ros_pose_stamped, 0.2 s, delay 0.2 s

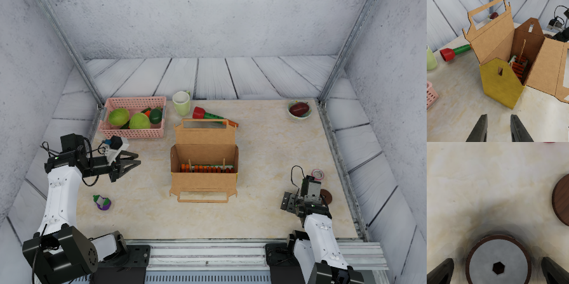R 182 -354 19, 44 -16 -89, -34 -94 0, 91. L 259 232 247, 41 -80 -43, -88 -47 3, 25. Camera -140 -36 950, 55 1 -83, 0 -100 -2
right_pose: {position: {x: 0.1821, y: -0.3542, z: 0.0187}, orientation: {x: 0.957, y: -0.165, z: 0.235, w: 0.043}}
right_gripper: {position: 0.0907}
left_pose: {position: {x: 0.2591, y: 0.2323, z: 0.2472}, orientation: {x: 0.728, y: -0.427, z: 0.453, w: 0.287}}
left_gripper: {position: 0.0255}

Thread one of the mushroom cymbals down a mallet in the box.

right_pose: {position: {x: 0.1802, y: -0.3522, z: 0.0106}, orientation: {x: 0.956, y: -0.169, z: 0.234, w: 0.044}}
right_gripper: {position: 0.0495}
left_pose: {position: {x: 0.2589, y: 0.2321, z: 0.2473}, orientation: {x: 0.729, y: -0.427, z: 0.452, w: 0.287}}
left_gripper: {position: 0.0256}
